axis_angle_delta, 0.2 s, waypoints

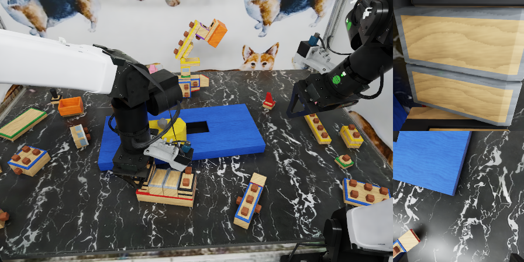R 262 -295 177, 36 28 -89, 37 -92 -14, 79. L 202 64 65, -1 2 -100, -98 19 1, 64. Camera -158 -35 505, 74 -4 -67, -6 -100 0

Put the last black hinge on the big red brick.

right position: 0.0 -0.1 -0.1; rotation: 0.56 0.61 -0.55 0.6; gripper: 8.0
left position: -0.1 0.1 -0.8; rotation: 0.72 0.30 -0.63 0.2; gripper: 2.3
